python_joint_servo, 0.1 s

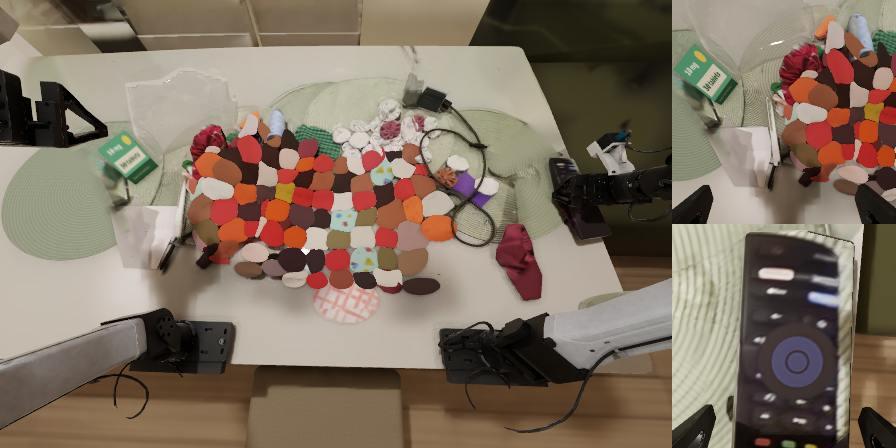R joints -42 116 78 -38 -14 -44, 340 -568 23, 33 2 -94, 5 -100 0, 94. L joints 13 76 97 -84 6 12, 270 356 308, 46 1 -89, 0 -100 -2, 95. Camera 54 -8 559, 35 2 -94, 3 -100 -1
right.servo_j([-0.740, 2.033, 1.364, -0.658, -0.241, -0.773])
right.gripper.move(0.094)
left.servo_j([0.231, 1.324, 1.695, -1.470, 0.097, 0.211])
left.gripper.move(0.095)

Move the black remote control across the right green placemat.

right.servo_j([-0.738, 2.049, 1.365, -0.646, -0.237, -0.759])
right.gripper.move(0.093)
